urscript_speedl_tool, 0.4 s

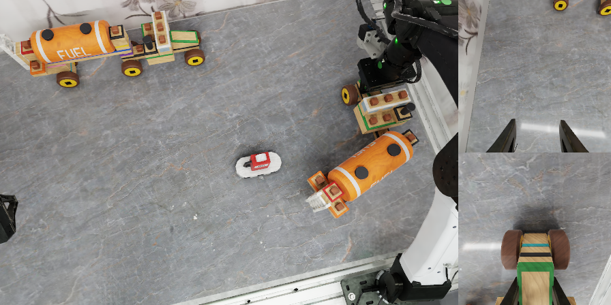R 325 681 344, 1 100 1, 97 -2 24, 31. L -373 524 54, -16 87 48, 95 0 32, 46. Camera 759, 0 96 27, 100 0 0

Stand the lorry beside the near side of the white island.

speedl(in_tool([0.015, -0.007, 0.000, 0.01, 0.00, -0.11]), a=5) # right
rq_move(255) # right
speedl(in_tool([0.000, 0.000, 0.000, 0.00, 0.00, 0.00]), a=5) # left
rq_move(126) # left
